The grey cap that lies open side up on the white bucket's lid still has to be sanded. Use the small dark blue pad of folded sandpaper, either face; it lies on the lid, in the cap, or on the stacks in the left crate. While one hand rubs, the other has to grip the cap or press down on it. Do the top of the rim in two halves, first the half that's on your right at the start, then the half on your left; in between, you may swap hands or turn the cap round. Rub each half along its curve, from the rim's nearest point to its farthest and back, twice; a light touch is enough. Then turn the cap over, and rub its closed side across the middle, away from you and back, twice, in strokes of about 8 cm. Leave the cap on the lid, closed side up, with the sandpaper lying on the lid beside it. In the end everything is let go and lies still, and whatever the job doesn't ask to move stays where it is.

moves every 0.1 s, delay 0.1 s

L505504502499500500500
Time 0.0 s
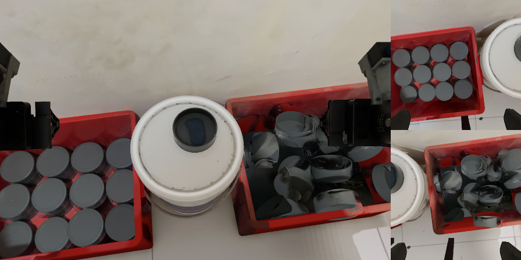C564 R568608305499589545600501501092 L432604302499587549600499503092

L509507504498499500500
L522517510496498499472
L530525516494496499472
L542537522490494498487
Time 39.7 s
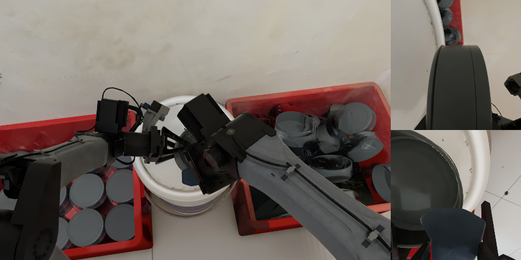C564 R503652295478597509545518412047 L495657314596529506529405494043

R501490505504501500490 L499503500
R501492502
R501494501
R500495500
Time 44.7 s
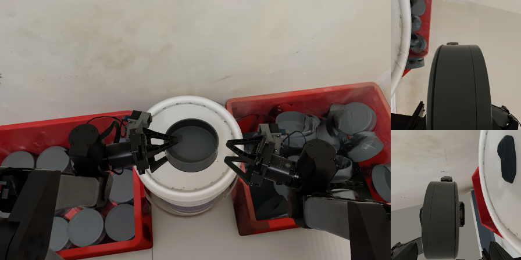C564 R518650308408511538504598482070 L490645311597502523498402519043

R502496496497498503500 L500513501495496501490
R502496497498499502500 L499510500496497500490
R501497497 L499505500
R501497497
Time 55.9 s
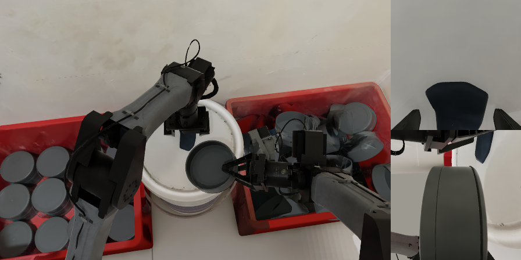C564 R518660300407533517534594503043 L496679333502600500600498504062

L497510495496500501460
L497509495496500501460
L498505497498500501460
L500500499499500500460
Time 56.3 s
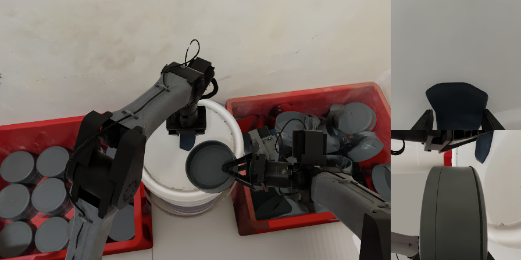C564 R518660300407533517534594503043 L496679334502600500600498504047

L498489499500499499490
L496478499500498498490
L483467492501493497490
L472456489503487495490
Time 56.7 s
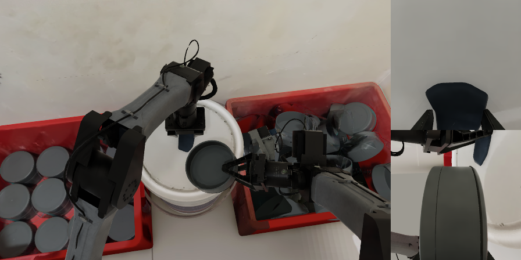C564 R518660300407533517534594503043 L495679333501600499600499504047

R498500501 L463446480506479492490
R497500502 L460440475508473489490
R488500509500497500490 L469442466508466487490
R479500514499494500490 L479446459507462486490
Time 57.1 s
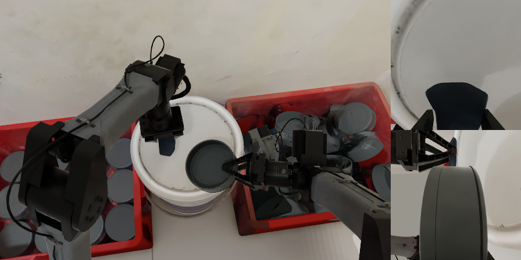C564 R518660301407533518534594504043 L480667324505600500597495526047

R469499520499491500490 L501453452506458485490
R465499523498490500490 L519458450506455484490
R469499520498491500490 L538467453505456485490
R475499516498493500490 L551474454503459486490
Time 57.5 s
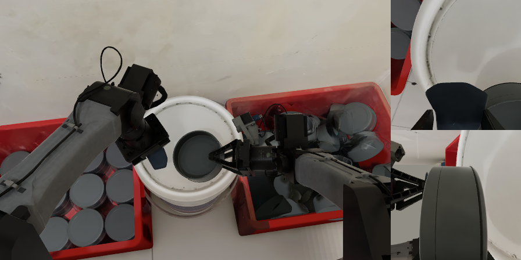C564 R509660309406532509533594508043 L478654310515598511578481560047

R485500507498496500490 L547482464502466488490
R491501501498498500490 L537488473501470491490
R494501498 L519490487501478494490
R495501497 L507491494501486497490
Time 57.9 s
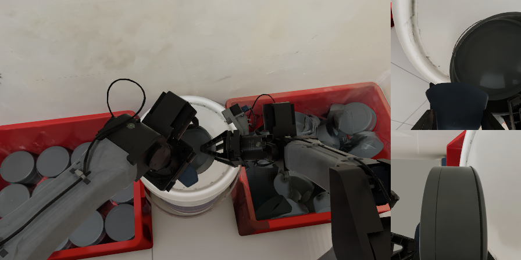C564 R505660312405532505533594509043 L493650299520596517556474579047

R495501497 L500491498502492498490
R495501497 L501491498503496498490
R496501498 L501491498503498498490
R498501499 L501491498504499498490
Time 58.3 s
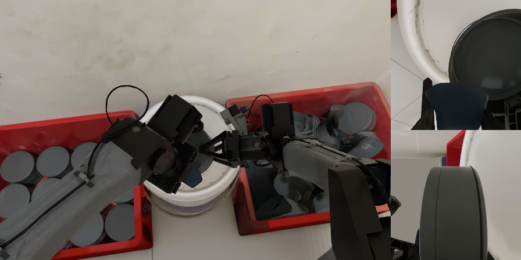C564 R504660312405532504533594508043 L494650298520596518548474584047

L501492498503499499490
L501495499
hold
hold
